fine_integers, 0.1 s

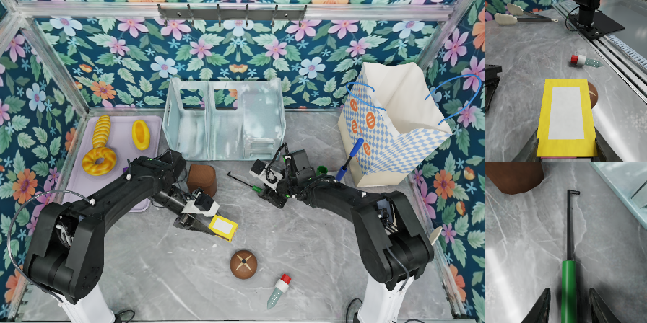R 402 -83 26, 32 55 -78, 86 -50 0, 41. L 253 60 131, -36 -80 -48, -91 41 0, 43. Camera -5 -2 853, 53 -1 -85, 0 -100 1
40160,-8322,2554,-23240,-13372,-8265,4073,25332,6020,13061,11656,-18051,6948,4258

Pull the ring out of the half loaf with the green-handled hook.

40379,-8002,1601,-23244,-13383,-8304,4018,25332,6019,13063,11655,-18050,6949,3202
